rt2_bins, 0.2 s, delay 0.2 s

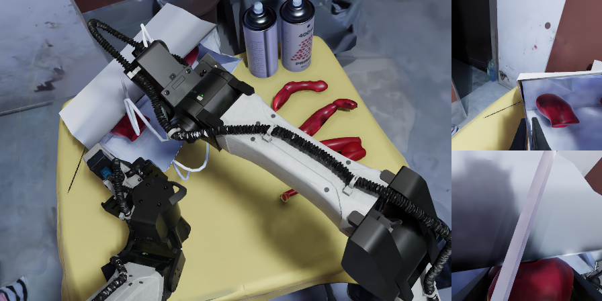R 452 34 227, 69 -2 -72, 40 -82 40, 76. L 385 205 183, 86 49 -10, 51 -85 15, 6. Camera 9 -10 861, 45 3 -89, -19 -97 -12

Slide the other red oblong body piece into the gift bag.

0 131 129 125 128 128 128 69 128 128 128 128 128 128 254
